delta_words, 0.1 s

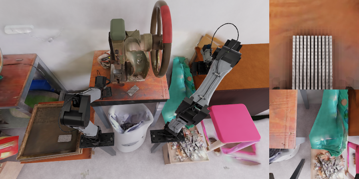R 355 605 466, -3 88 47, 100 1 5, 92. L -220 900 487, -9 88 46, 98 0 20, 74. Camera 919, 0 87 50, 100 0 0

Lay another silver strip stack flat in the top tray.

R right 0 L left 2 down 8 away 3 tipaway 1 open 1
